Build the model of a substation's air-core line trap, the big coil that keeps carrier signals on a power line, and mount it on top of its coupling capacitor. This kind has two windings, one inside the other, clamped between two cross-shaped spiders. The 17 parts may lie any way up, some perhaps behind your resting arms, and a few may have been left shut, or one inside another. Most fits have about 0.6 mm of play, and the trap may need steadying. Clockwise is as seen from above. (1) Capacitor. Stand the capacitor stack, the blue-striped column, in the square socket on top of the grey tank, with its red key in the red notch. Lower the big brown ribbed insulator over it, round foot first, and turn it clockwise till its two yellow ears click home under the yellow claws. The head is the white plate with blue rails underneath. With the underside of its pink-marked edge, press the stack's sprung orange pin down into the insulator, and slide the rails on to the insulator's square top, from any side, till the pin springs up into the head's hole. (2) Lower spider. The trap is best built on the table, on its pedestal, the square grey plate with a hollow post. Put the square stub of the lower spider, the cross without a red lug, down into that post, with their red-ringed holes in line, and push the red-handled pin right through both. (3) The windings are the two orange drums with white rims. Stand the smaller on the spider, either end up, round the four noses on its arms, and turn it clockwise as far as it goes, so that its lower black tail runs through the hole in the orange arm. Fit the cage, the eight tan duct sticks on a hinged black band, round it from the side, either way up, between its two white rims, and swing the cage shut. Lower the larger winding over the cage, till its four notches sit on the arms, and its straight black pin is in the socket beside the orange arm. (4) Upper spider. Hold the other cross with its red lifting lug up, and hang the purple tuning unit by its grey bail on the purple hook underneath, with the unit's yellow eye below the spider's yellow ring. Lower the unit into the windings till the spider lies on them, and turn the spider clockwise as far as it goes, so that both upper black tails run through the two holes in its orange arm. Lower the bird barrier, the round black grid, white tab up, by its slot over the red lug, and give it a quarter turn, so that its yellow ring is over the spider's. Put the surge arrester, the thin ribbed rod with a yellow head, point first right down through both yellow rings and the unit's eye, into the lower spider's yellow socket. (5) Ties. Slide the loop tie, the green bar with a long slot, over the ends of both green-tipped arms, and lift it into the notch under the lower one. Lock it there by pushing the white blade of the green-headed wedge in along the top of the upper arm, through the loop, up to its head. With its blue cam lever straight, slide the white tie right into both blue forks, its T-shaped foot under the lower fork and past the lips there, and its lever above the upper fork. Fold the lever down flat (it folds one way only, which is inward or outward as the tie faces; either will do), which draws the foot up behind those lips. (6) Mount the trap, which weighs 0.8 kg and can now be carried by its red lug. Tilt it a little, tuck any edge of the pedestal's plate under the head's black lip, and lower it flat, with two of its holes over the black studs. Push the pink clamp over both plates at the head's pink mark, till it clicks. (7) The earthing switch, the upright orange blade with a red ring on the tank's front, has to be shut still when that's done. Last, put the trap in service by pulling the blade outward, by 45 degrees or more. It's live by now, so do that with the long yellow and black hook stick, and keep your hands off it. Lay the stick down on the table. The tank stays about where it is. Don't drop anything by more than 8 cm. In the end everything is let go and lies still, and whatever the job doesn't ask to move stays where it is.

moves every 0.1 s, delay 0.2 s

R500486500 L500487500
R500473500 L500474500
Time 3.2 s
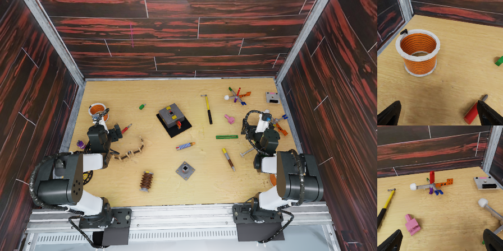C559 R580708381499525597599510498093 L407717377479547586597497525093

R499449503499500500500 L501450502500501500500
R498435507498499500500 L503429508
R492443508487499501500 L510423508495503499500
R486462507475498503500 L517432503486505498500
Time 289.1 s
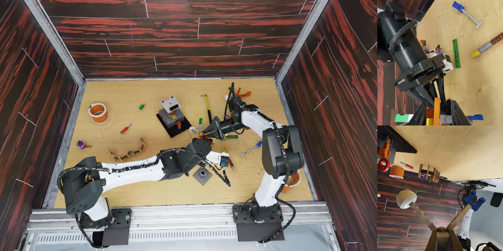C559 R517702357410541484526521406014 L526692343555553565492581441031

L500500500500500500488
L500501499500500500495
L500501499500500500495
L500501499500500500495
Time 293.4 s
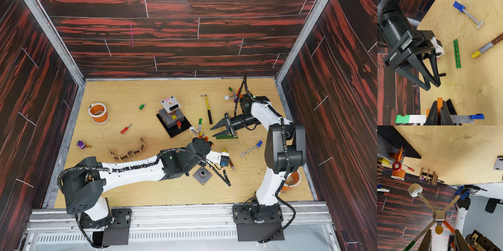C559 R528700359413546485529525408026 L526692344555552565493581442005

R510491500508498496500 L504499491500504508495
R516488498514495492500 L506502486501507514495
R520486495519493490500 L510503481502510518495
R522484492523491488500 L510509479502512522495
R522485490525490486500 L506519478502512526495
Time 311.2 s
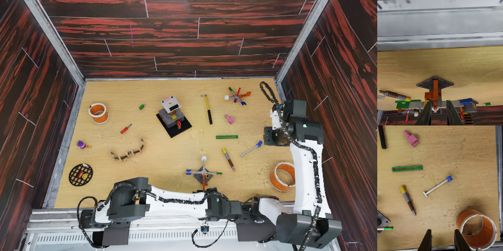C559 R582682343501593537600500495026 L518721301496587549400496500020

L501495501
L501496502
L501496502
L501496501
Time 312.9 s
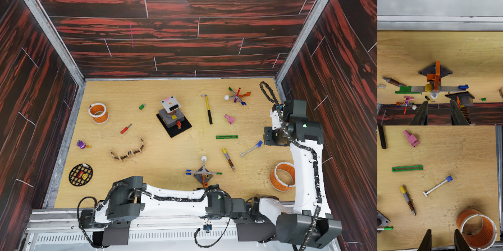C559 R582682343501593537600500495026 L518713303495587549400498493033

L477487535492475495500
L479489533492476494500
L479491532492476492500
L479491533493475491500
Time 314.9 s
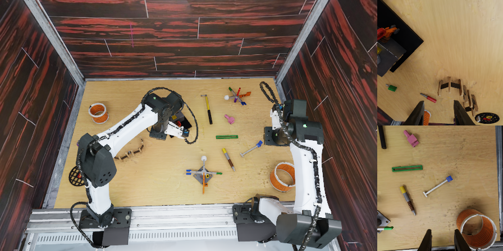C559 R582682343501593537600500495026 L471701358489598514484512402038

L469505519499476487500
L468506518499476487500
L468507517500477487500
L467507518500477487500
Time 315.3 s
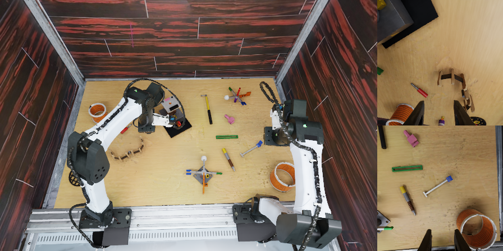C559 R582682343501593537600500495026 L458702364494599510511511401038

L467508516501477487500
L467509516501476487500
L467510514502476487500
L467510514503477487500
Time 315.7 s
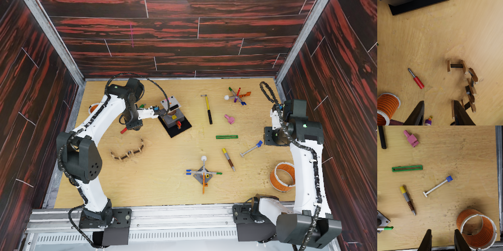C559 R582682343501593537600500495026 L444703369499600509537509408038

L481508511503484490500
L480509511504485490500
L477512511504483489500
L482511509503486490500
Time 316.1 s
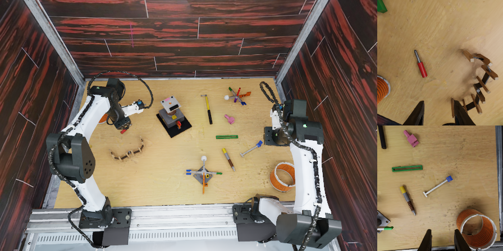C559 R582682343501593537600500495026 L432706371504599511559506419038

L478514510504485491500
L482516511505486491500
L485518508504488491500
L488519509504490492500
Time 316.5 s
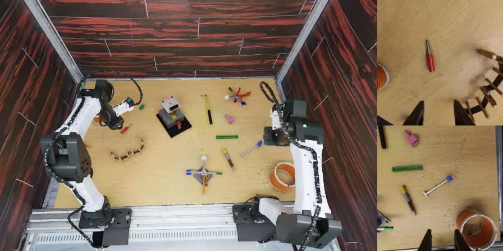C559 R582682343501593537600500495026 L424709372507599513571504430038

L495518510505493493500
L500520509504495494500
L500519508504496494500
L499516509504497495500
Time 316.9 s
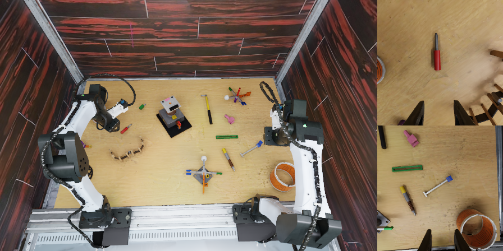C559 R582681343501593537600500495026 L419714372510598515578502438038

L500513508503498495500
L502513508502499496500
L504515507502500496500
L505518505501500496500
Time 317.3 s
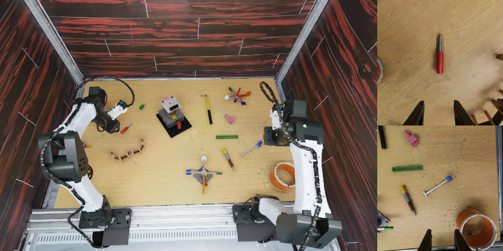C559 R582681343501593537600500495026 L418717373510598518580502440038

L506520504500500496500
L506519505500500496500
L506517505500501496500
L505516504499501497500
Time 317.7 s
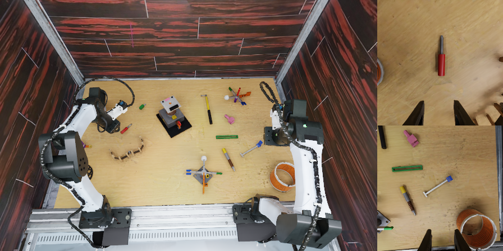C559 R582681343501593537600500495026 L418718374510598519581503441038

L505516502499501497500
L505515502499501496500
L505515502499501497500
L505515502499501497500
L505515502499501496500
L505515501499501496500
L505515501498501496500
L505515501498501497500
L505515501499501497500
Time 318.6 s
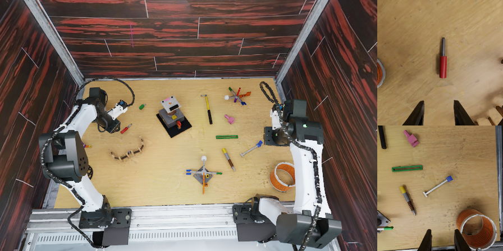C559 R582681343501593537600500495026 L418718375510597520581504441038

L505514501499501497500
L505514501499501496500
L505514502499501497500
L505514502499501497500
L505514502499501497500
L505514502499501497500
L505514502499501497500
L504512501499501497500
L504508501
L503503501
L502500501
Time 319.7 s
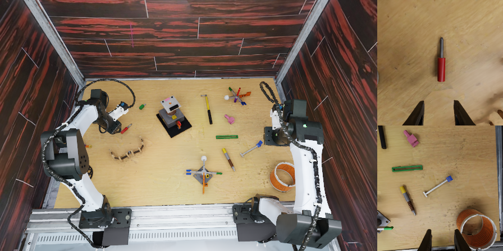C559 R582681343501593537600500495026 L418722375512597519581502441038

hold
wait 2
L504510502498500501500
L507517505497500502500
L506518505497500503500
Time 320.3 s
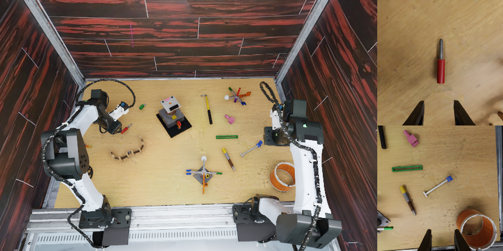C559 R582681343501593537600500495026 L419722375512597519581501441038

L503516506498500503500
L498511507500499504500
L497510508501499504500
L497508506501499503500
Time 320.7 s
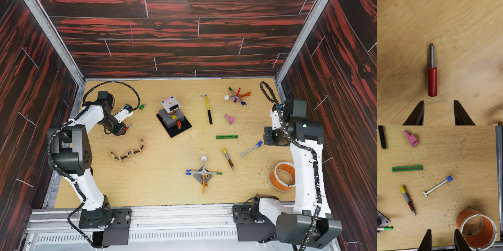C559 R582681343501593537600500495026 L422728375513598515580499440038

L497507505501499503500
L496507504
L497510503
L497511501
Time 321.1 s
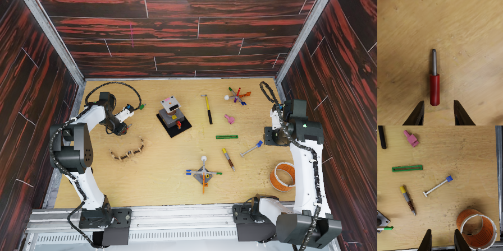C559 R582681343501593537600500495026 L422730377512598516580500440038

L497510501
L496509501
L496506502
L496505501
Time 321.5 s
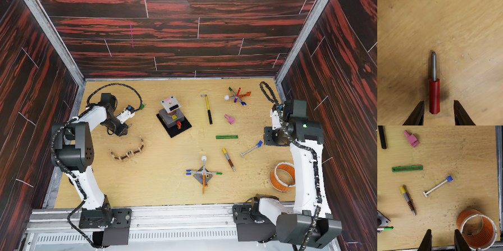C559 R582681343501593537600500495026 L423733378512598516580500440038

L496503500499499503462
L496503500499499502462
L496502499499499502484
L496502499499499502489
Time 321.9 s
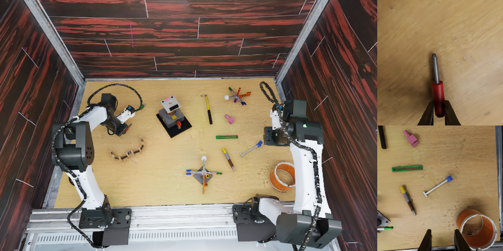C559 R582681343501593537600500495026 L423733378512598516580500440014

L496502499499499502489
L496502499499499502489
L496502499
L496502499
L497502499
L497502499
L497502499
L497502499
L497502499
L498502500
L498502499
L498502499
L497502499
L497502499
L498502500
L498502499
L498502499
L498502499
L498502499
L498502499
L498502499
L498502499
R496500500500502503506 L499497500
R492500499499505507506 L499493500
R487505498498511512500 L500486500500500500490
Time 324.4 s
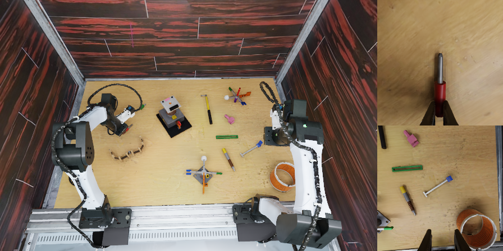C559 R582681343501593537600500495027 L423733378512598516580501440012

R482510498496515516500 L501478500
R478515498495518518500 L503465502
R476522496492520520500 L504452506502501498490
R478523496492520519500 L509442507504501498490
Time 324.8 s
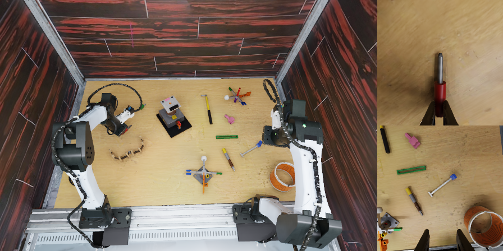C559 R579682343497593536599508486031 L422733377509599513580501441012

R481520498493519517500 L513437505504501498490
R482517500494517515500 L517435500504501498490
R483516501495516514500 L524437494503501497490
R483516500494515514500 L529440488503501497490
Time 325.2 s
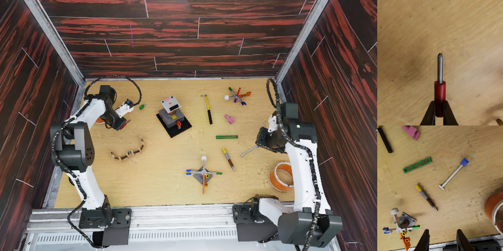C559 R574688340489595530592521467031 L422722379508599513580501441012

R484517500494515514500 L533444483502501497490
R487512501496511511500 L525455486503500497490
R486513500495511510500 L527459485503500497490
R485513500494512510500 L530462482504499498490
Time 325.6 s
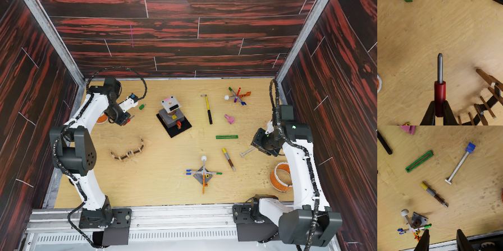C559 R570692339482595526584529453031 L431710377508599512579501439012

R484516498493513511500 L536460480504500498490
R488513499494511510500 L531462485506500497490
R488513498494511510500 L530465484506499496490
R486513498494512510500 L530468481505499496490
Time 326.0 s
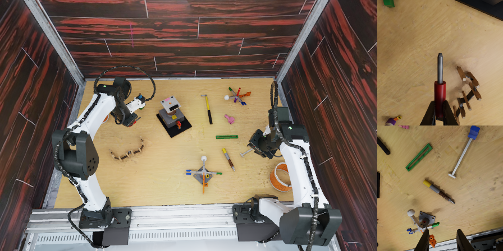C559 R567695338478595523575532443031 L440706372507599510578501438012

R484516496492513511500 L535470477505499497490
R487513497494510509500 L530473480504500496490
R487512497494511509500 L528478477504499496490
R486513496493511509500 L527481474504499497490
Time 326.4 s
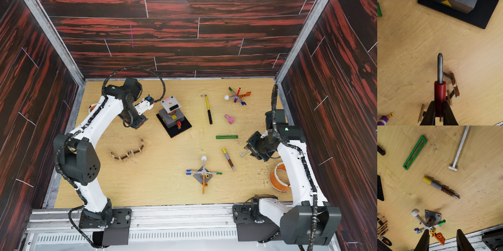C559 R564698337473594520566533433031 L450701367507599511577502437012

R484515494491512510500 L532483469504499497490
R487512496493510509500 L528482476504500496490
R487512495493511509500 L525484476504499496490
R486513494492512509500 L524487475504498496490
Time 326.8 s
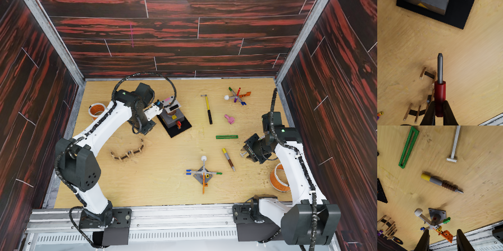C559 R561701335469594518556533424031 L460700360506599511576503435012

R484515492490513510500 L528488469504498496490
R487511494492510508500 L526486476505499495490
R488511494492510508500 L524486477506499494490
R487512493491511508500 L524488476506498494490
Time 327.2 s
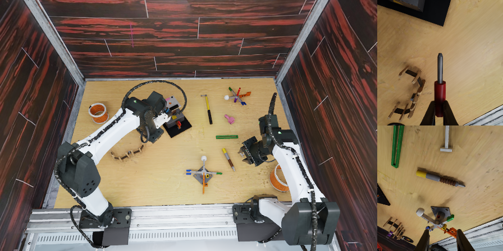C559 R558705334465593514546530416031 L468701352505599510575503434012

R485515490489512509500 L527490470505499494490
R487512492491510508500 L524489476505499494490
R487512492491510508500 L522489477505499493490
R486512491490511508500 L522491475505498493490
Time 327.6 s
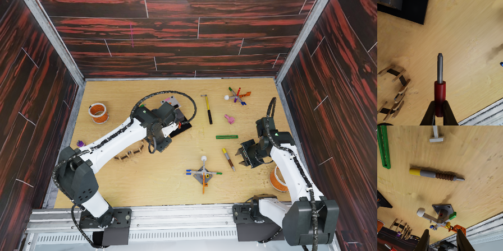C559 R555707332461592511535526410031 L476702343505599512574504433012

R484514489488512508500 L525492469505499493490
R487511490490510507500 L522490475505499493490
R487511490490510507500 L521491476505499492490
R487512489489511507500 L521492474505498492490
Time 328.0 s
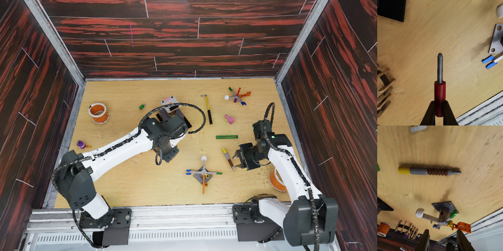C559 R552710330458590508525520405031 L483703334505599513573505432012

R484514487487512507500 L524494468505499491490
R487511489489510506500 L521492475504499491490
R488510491490509506500 L521495477504498491490
R489509491491509506500 L522498477504498491490
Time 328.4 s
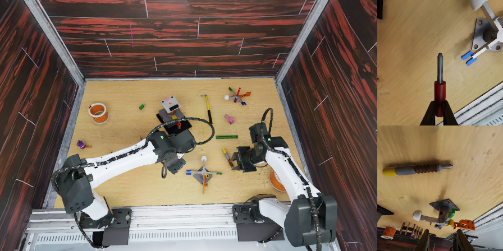C559 R549713327455589505515513402031 L489706324506599515572506431012

R487511489490508506500 L525502470504499491490
R489509489491506505500 L521499477503500491490
R490508491492505504500 L520505482502499491490
R490507492493505504500 L522512484502498491490
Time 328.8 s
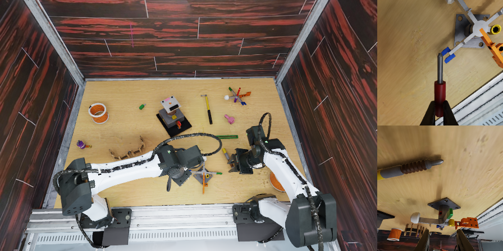C559 R546716325452588503507507400031 L495709315509598517571506430012

R489508491493504503500 L523517482502499492490
R491507492494503503500 L524522483501500493490
R494505493495502503500 L521522491501499493490
R497504494496502502500 L518519496501499493490
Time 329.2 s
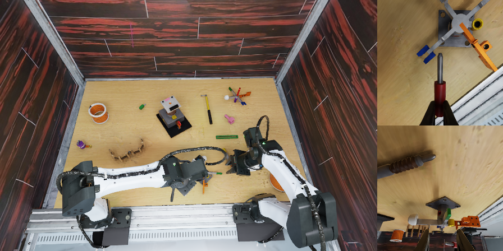C559 R544717324451587501503503400031 L500715309512598519571505430012

R497504494496501502500 L515515499502499493490
R497504493496501502500 L514510500502500493490
R498504493496500502500 L512508501501500494490
R498504493496500502500 L511506501501500495490
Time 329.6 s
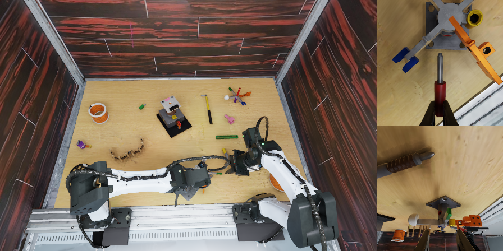C559 R543717325450587502501503400031 L503723308513597519572504431012

R498504493496500502500 L509503500500501495490
R497504493496500502500 L507502500500501495490
R497504493496500502500 L506502501500501496490
R498504493496500502500 L506503501500500496490
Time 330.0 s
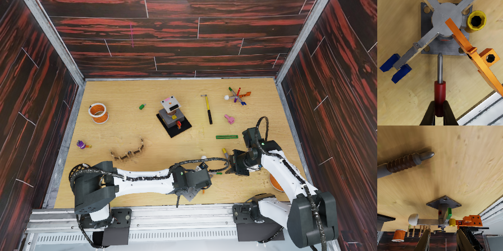C559 R543717325450587502501503400031 L504727308514597520572503431012

R498504493496500502500 L505504502500500496490
R498504493496500502500 L504502501500501497490
R497504493496500502500 L505499500500501497490
R497504493496500502500 L505496500500501496490
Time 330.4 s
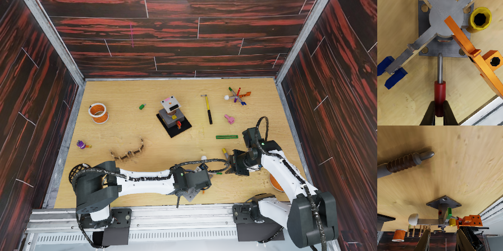C559 R543717325450587502501503400031 L505729308515597520572503431012

R498504494497500501500 L505495500500501496490
R499503495497500501500 L505495500500501496490
R499503495 L504494500500501497490
R499503495 L504495500500501497490
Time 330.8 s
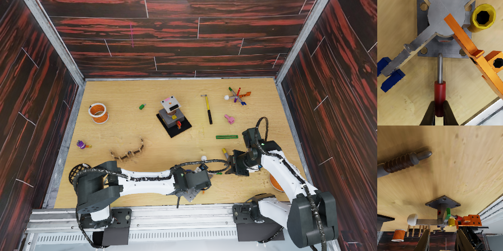C559 R543717324450586501501502400031 L505730308515597520573503431012

R498503495 L504495500500501497490
R499503495 L504495500500501497490
R499503495 L504494500500501497490
R499503495 L504495500500501497490
R499503495 L503495500500501497490
R498503495 L503495500
R499503495 L503495500
R499502497 L503495500
R499501498 L503495500
R499501498 L503495500
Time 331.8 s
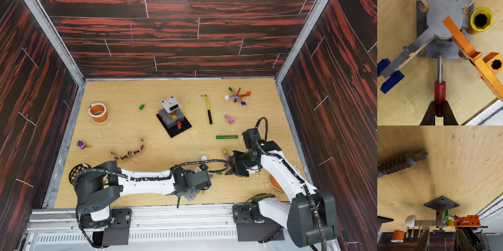C559 R543718323449586500501500400031 L505730308516597520573503431012

R499501498 L503495500
R499501498 L502495499
R499501498 L501495499
L501495499
L502495500
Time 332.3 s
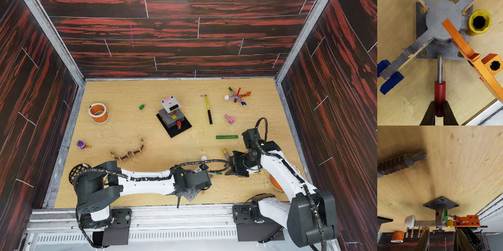C559 R543718323449586499501500400031 L505730308516597520573502431012

L502494500
L502494500
L502494500
L502494500
R499502500 L502494500
R497505500 L502494500
R496507501 L502495499
R495507502 L501497499
R496505504
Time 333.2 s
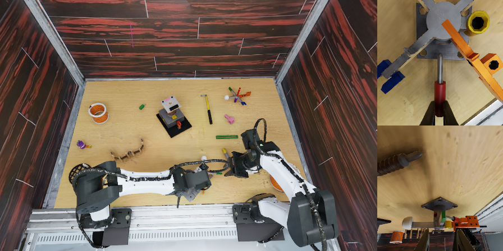C559 R542719322449586498501498400031 L506729309517596521572502431012

R496505505
R497506505
R496508504
R496508504
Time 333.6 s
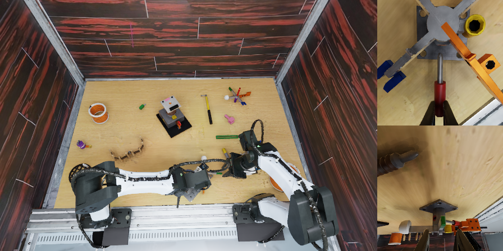C559 R541721322449586497502498400031 L506729309518596521572502431012

R497507504
R497506505
R497506505
R496507504
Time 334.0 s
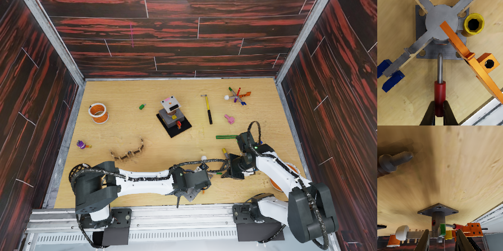C559 R539724322448586497502498400031 L506729308518596520572501431012

R497507504
R498506505
R499504506
R500502505
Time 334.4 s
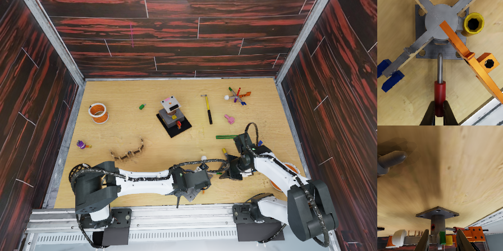C559 R538726322448585497502497400031 L506729308518596520572501431012

R501501504
R502501504
R502500504
R502500503
